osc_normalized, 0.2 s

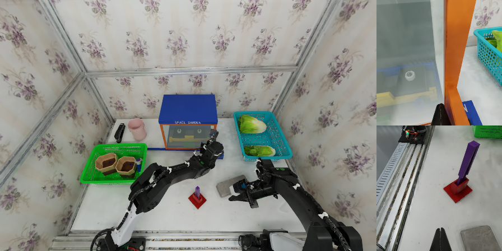R 154 -168 142, -9 82 -57, 99 10 -1, 0. L 459 -109 138, 93 -17 -32, -20 -98 -4, 0. Camera -60 -4 860, 66 2 -75, 0 -100 -3

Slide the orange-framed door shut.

[0.000, 0.000, 0.000, 0.000, 0.000, 0.000, 1.00, -0.019, 0.011, 0.007, 0.002, -0.003, 0.005, 1.00]
